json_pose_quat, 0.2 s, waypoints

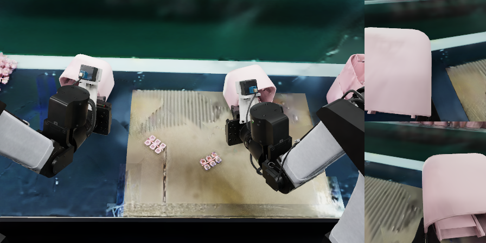R 361 -158 44, 88 22 -43, 25 -97 1, 3. L 375 157 50, 85 -21 -48, -24 -97 0, 3. Camera -111 8 733, 53 -5 -84, -1 -100 5
{"right": {"position": [0.361, -0.158, 0.044], "rotation": [0.065, -0.837, -0.109, -0.532], "gripper": 0.003}, "left": {"position": [0.375, 0.157, 0.050], "rotation": [0.064, 0.853, -0.104, 0.508], "gripper": 0.003}}

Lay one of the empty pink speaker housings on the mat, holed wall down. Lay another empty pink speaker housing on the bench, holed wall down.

{"right": {"position": [0.365, -0.158, 0.054], "rotation": [0.064, -0.827, -0.098, -0.550], "gripper": 0.000}, "left": {"position": [0.375, 0.156, 0.053], "rotation": [0.065, 0.852, -0.100, 0.510], "gripper": 0.000}}
